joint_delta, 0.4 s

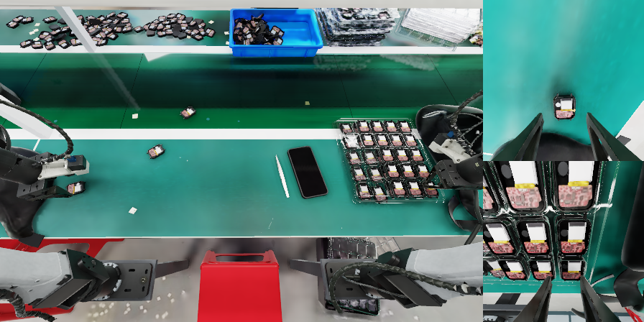R joints -45 104 69 -57 0 -44, 222 -532 55, -2 2 -100, -2 -100 -2, 40. L joints 39 101 62 -54 7 113, 231 473 40, 3 -13 -99, -96 -28 1, 62. Camera 57 -2 562, 42 -1 -91, 0 -100 1

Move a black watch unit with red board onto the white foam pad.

R500494505507504500501 L500500500501500500501
